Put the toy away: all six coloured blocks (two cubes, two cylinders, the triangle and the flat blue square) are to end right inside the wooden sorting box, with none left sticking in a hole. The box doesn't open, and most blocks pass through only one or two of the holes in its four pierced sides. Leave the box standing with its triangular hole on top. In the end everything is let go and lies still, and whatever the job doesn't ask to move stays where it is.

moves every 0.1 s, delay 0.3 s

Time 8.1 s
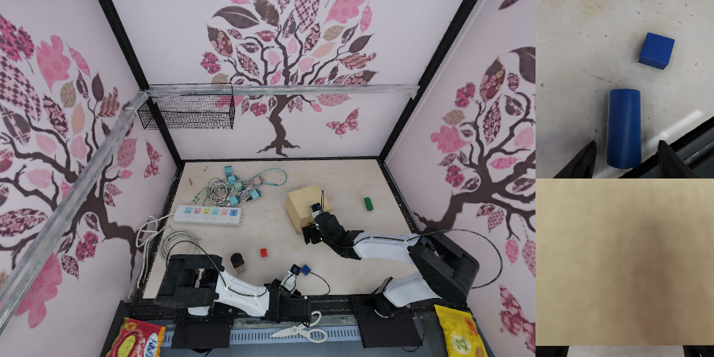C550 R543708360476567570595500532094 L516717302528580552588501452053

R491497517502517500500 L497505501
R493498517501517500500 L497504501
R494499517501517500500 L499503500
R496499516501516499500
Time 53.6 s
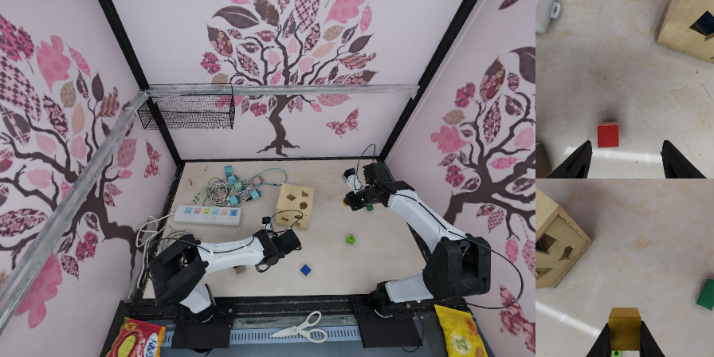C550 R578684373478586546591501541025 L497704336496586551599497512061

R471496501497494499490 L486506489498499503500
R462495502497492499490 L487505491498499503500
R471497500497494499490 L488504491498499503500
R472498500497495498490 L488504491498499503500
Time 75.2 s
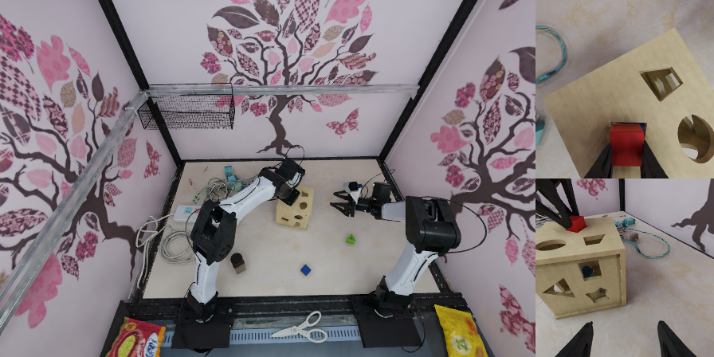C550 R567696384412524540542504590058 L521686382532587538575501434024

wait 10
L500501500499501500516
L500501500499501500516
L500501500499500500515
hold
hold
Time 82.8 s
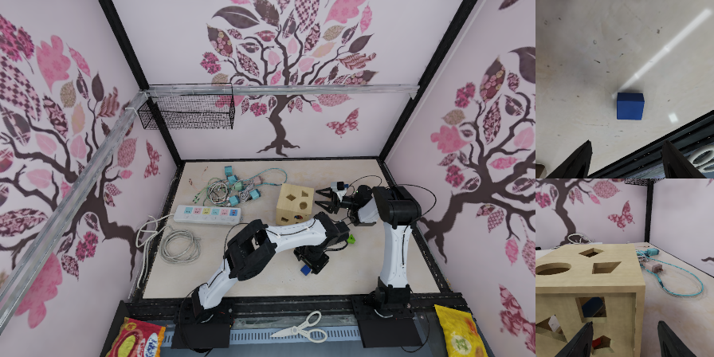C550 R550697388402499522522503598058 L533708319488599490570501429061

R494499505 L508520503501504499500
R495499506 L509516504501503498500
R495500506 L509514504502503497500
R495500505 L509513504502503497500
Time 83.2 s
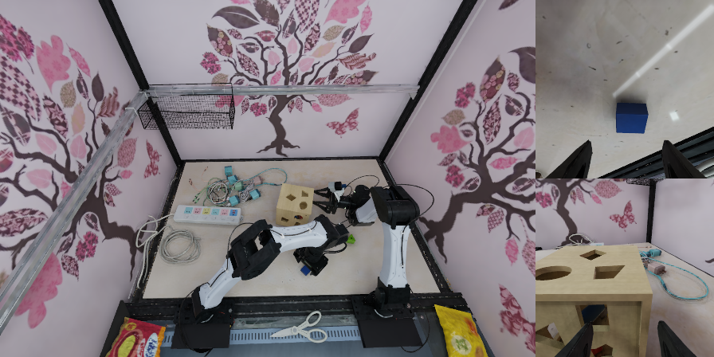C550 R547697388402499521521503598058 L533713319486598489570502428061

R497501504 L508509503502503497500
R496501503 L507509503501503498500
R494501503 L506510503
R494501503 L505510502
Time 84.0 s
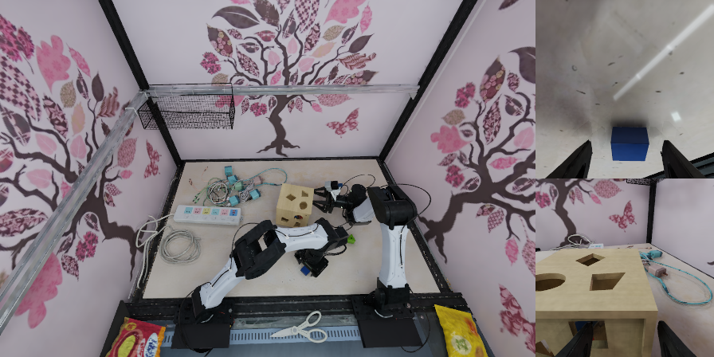C550 R544697389402499521521503598058 L535719320487599489569501427061

R500500503 L504503502
R500500503 L504503502
R500501503 L502503501
R500500502 L501502500
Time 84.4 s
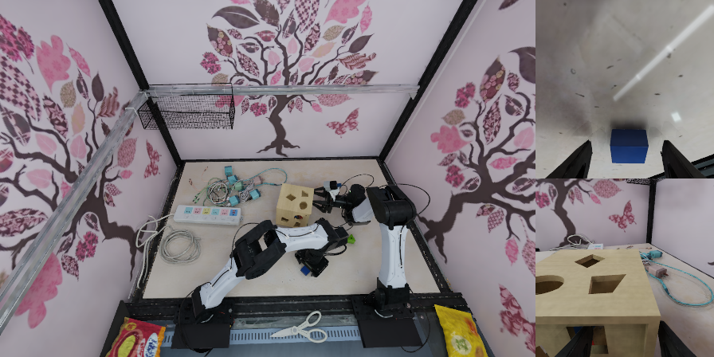C550 R543697389402499522522503598058 L535719320487599490568501427061

hold
hold
hold
hold
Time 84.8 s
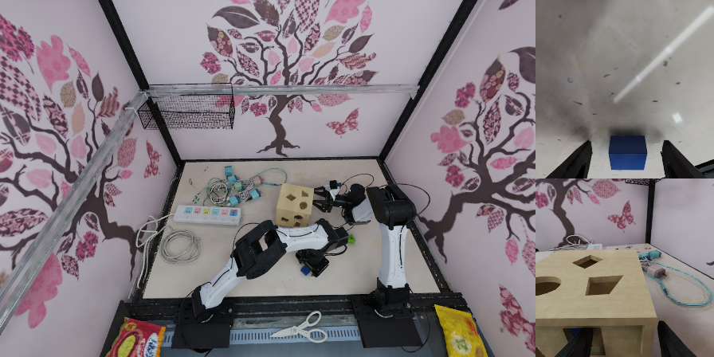C550 R543697390402499522522503598058 L536720320488599490567501426061

hold
R500501500500500500460 L500499500500499500460
R500500500500500500460 L500499500500499500460
R500500500500500500460 L500499500500499500460
R500500500499500500460 L500499500500499500473
R500500500499500500460 L500499500500500500473
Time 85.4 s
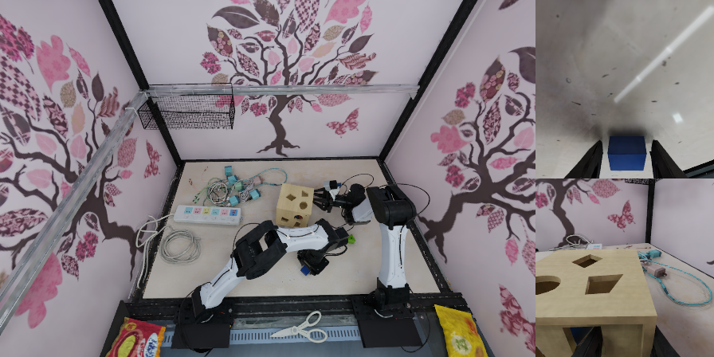C550 R543697390402499522522503597041 L536720320488599490567501426035

L500499500500500500473
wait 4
L500495500
L500491500
L496482502502498500490
L494472504503497500490
L484466511508493500490
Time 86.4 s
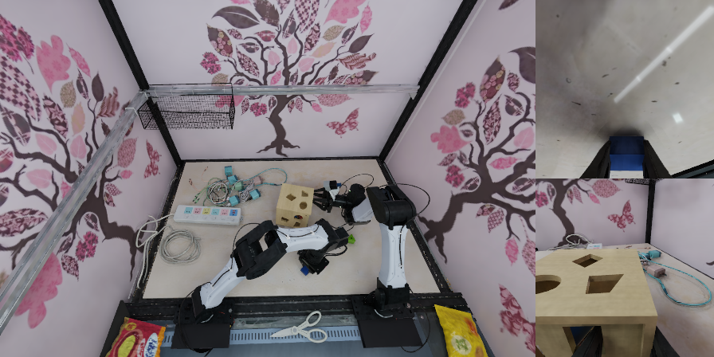C550 R543697390402499522522502598040 L536720320488599490567501426028

L475460517512489499490
L466461521516485499490
L461468525518482500490
L471479522515485500490
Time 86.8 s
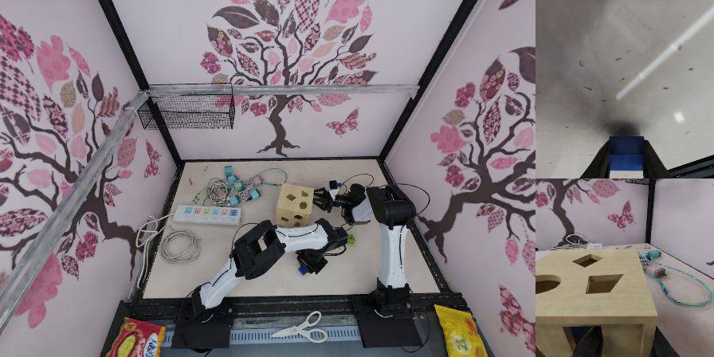C550 R543697390402499522522502598040 L532717320485599492569505427028

L472484523516485499490
L471485525517484498490
L477486521515487498490
R500496500 L476482525517485497490
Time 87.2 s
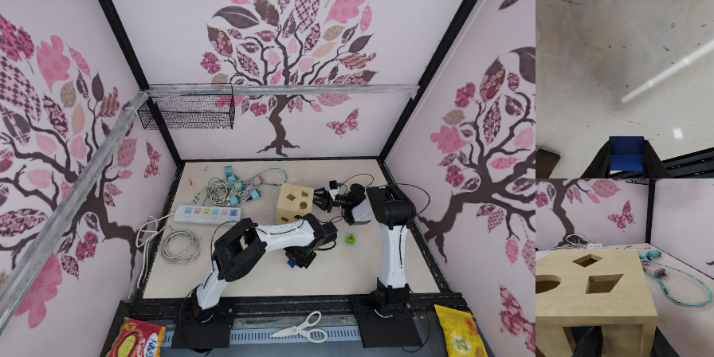C550 R543697390402499522522502598040 L521709325482598503578516439028

R500492500 L475482526519484496490
R500492500 L477485521515486497490
R502481499500500498490 L475483524517485497490
R504470498501499496490 L474483526519483497490
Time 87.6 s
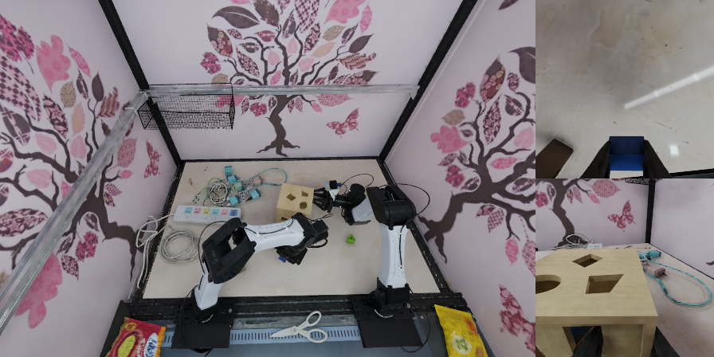C550 R543697390402500522522503597040 L512707329480597513584524451028

R505460497502497490490 L465483527521481498490
R505454496506495485490 L462481529522479498490
R503451496510492481490 L463480530523479497490
R501453496511491478490 L463481529523478497490
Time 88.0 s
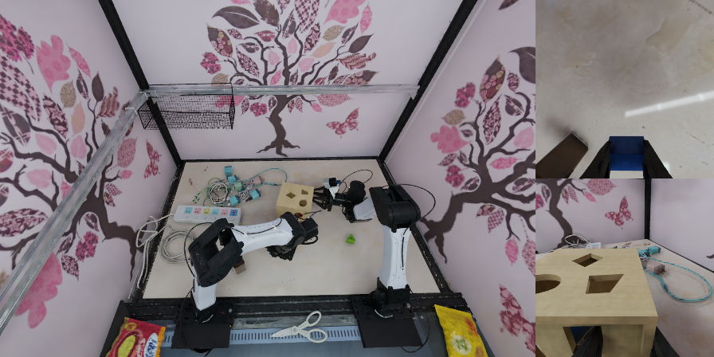C550 R543695390403504523523510597040 L502705333477595522590530467028

R499464490508489476490 L463481529523478498490
R499473482505489476490 L463481529524478498490
R495475476504487476490 L463481528524478498490
R492472473504486478490 L462481527524479499490
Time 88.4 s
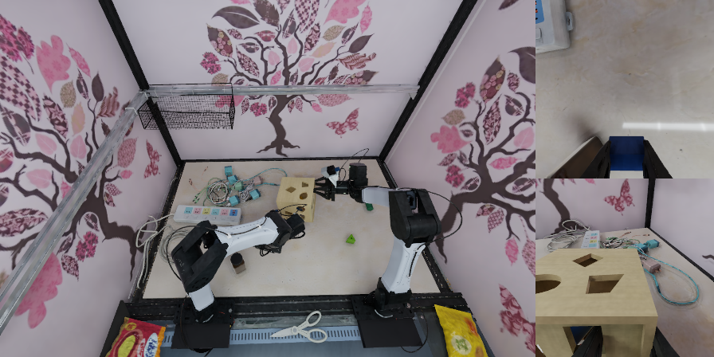C550 R544683393405524521522502598040 L490702339471590532594533492028

R490468475505486479490 L464481527523479499490
R490467477506487480490 L466482526523480499490
R490473478505488481490 L473483522520484499490
R490478479504489481490 L479485517517487499490
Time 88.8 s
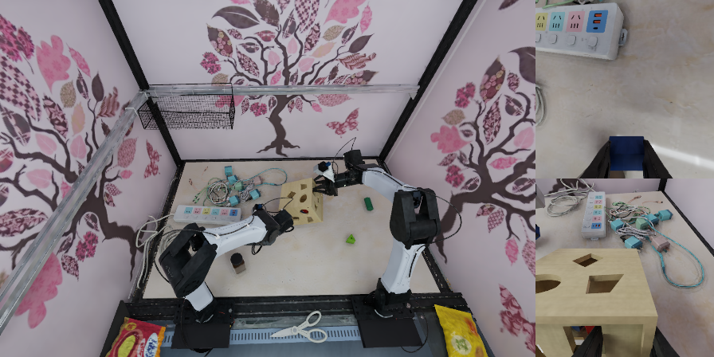C550 R544681389415552512514499599040 L478699345463584540593533517028

R489483480504489481490 L488486513513492499490
R488487481503490480490 L493488510510495499490
R487493481503490480490 L495490508508497500490
R488498480502491480490 L496490507507498500490
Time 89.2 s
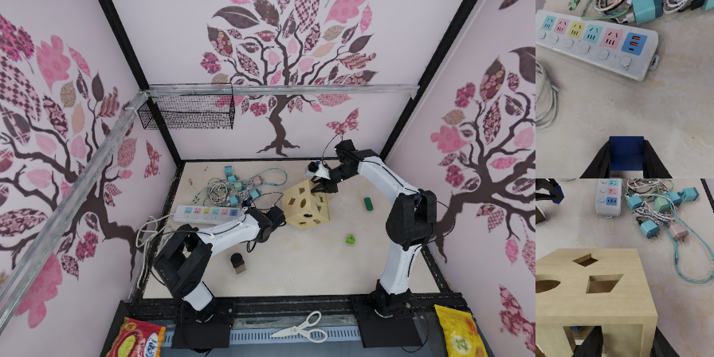C550 R541675383431572505503496600040 L470697349456578545589530535028

R489502480502491480490 L496491506506498500490
R489504480503492479490 L496492505505498500490
R489509480503492479490 L497495504504499500490
R488512479503493478490 L499498502
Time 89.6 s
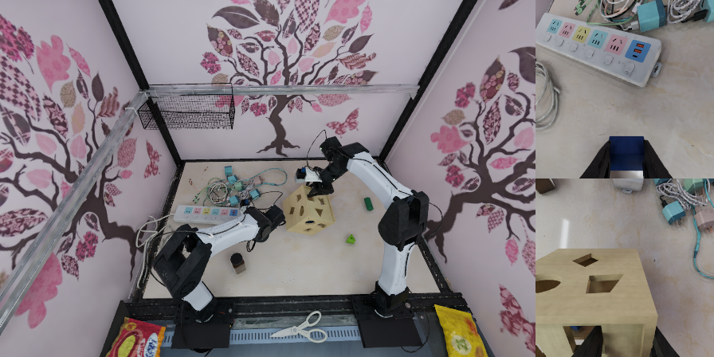C550 R537675376451587499492497600040 L470696351455576547588528538028

R489516479503494479490
R491516481503496480490
R495512487503497485490
R498512491502499488490
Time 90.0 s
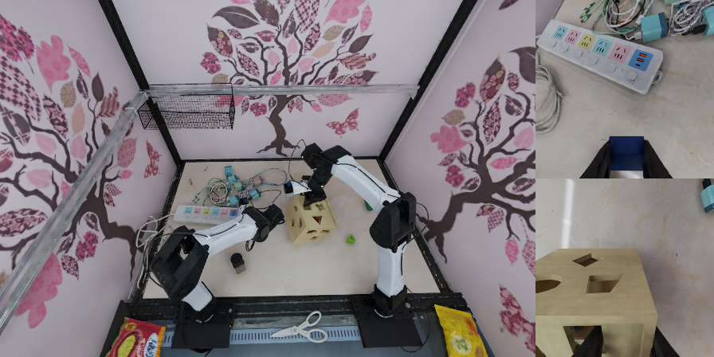C550 R534678369471596497482498598040 L469694352455574549587526541028

R500512493501499490490
R500513493501499491490
R500510494500499494490
R501506496500499496490
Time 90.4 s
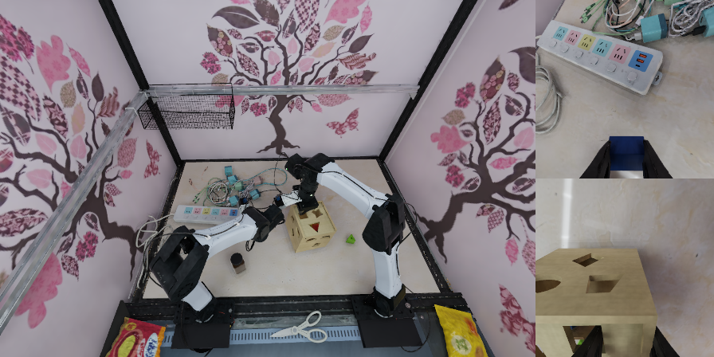C550 R530684362490600498477500597040 L469694352455574550587526541028

R502503499
R502502499
R501502499
R501502498
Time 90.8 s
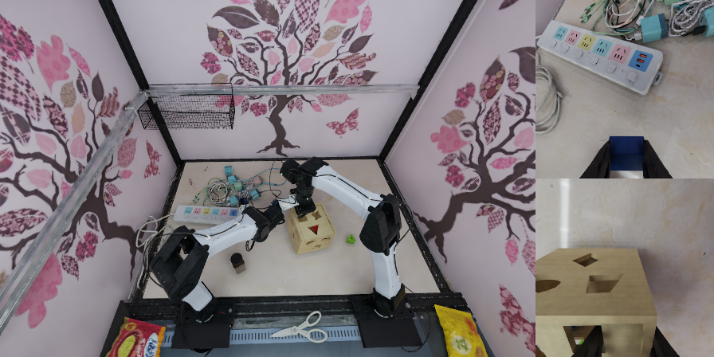C550 R530686361497600499477500597040 L469694352454574550587526541028

R501502498
R501502498
hold
hold
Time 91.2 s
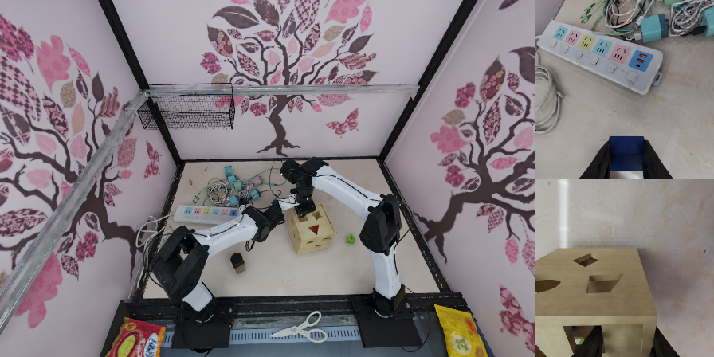C550 R530686361497600499478500597040 L469694352454574550587526541028

hold
hold
L496500500
L492500500
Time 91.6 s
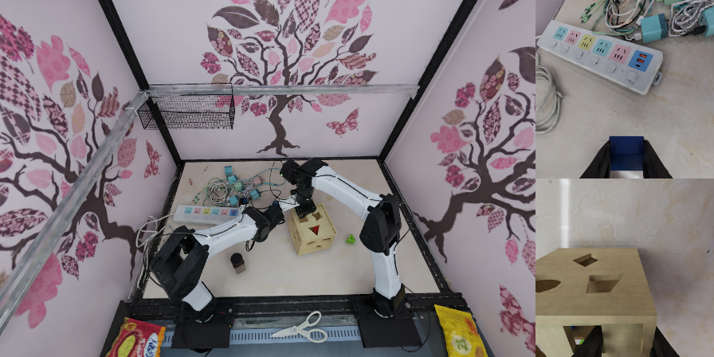C550 R530687360498600498477501597040 L469694352454574550587526541028

R499500500 L485500499
L482499500
R499501500 L483498500
L490499501
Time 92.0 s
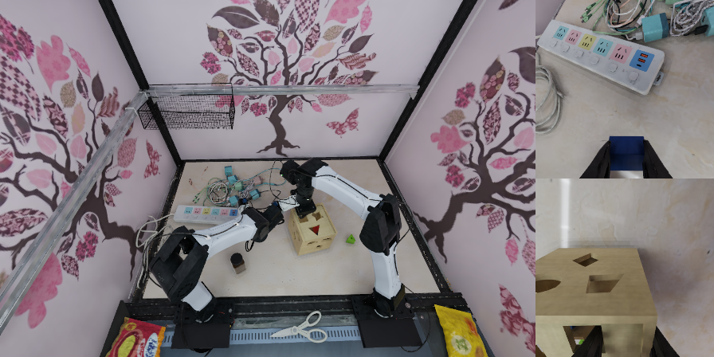C550 R531687360498600498477501597040 L468694352454574550587527541028

R498503500500499500490 L492500501
R497504499 L493501501
R497505499 L493501501
R498507499 L496500501
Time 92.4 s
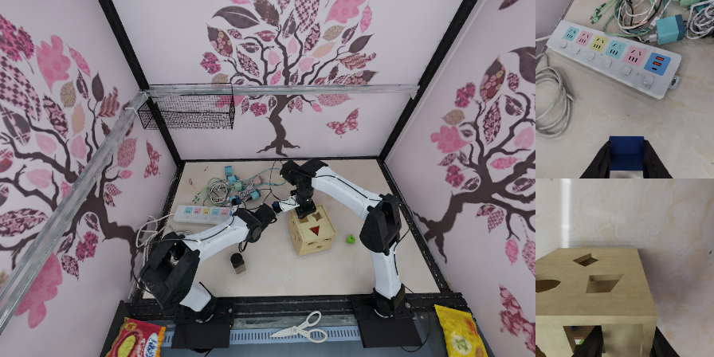C550 R531687360498600498476502597040 L462694351453574549587527542028

R498507500500499500490
R498504501
R497503501
R497503501
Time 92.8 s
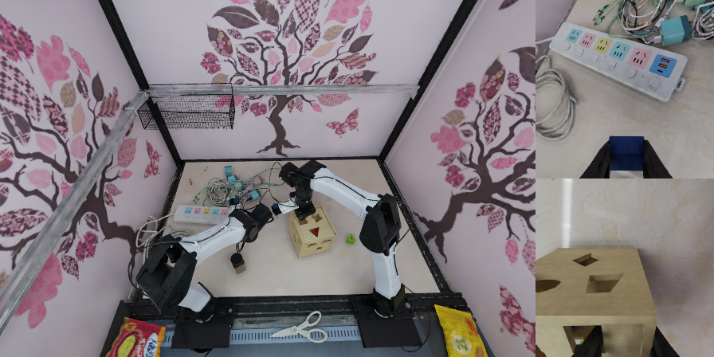C550 R530689359499600497475503597040 L460694351453573549587527542028

R498503500
R499502501
L501501499
hold
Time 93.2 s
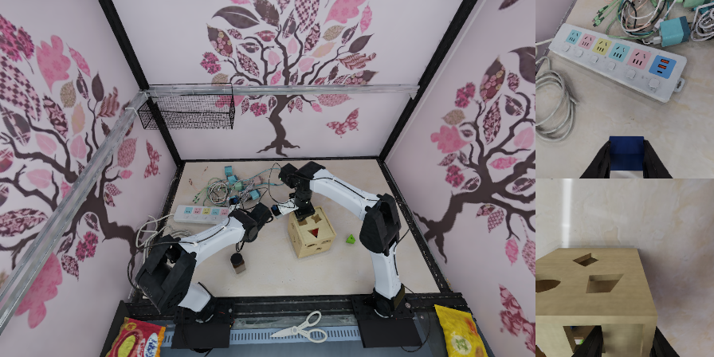C550 R530690359499600497475502597040 L460694352453573550587527541028

hold
R500500501501500500518
R500500501501500500518
R500500501501500500516
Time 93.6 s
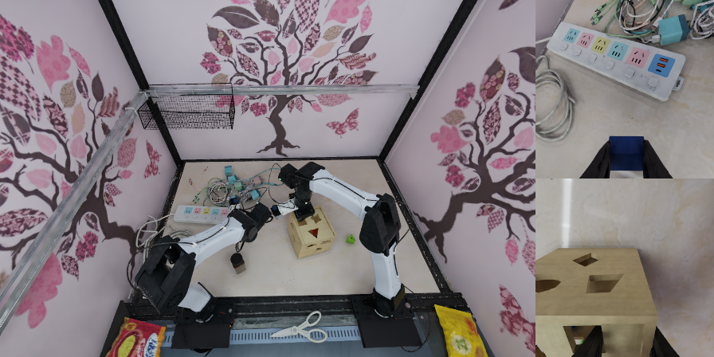C550 R530690359499600497474502597040 L460694351454574549587527541028

hold
hold
hold
hold
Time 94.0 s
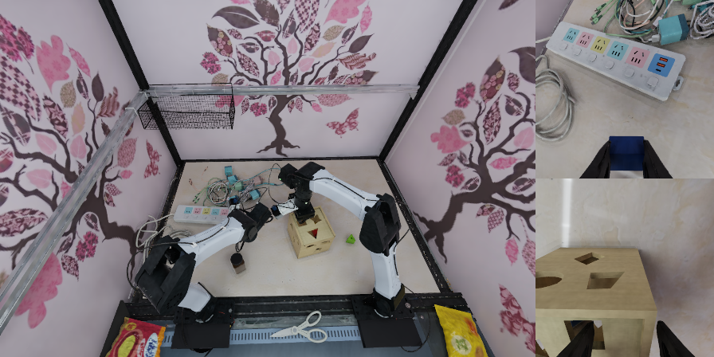C550 R530691359499600497474503597056 L460694351455574549587527540028

R499499501
hold
hold
hold
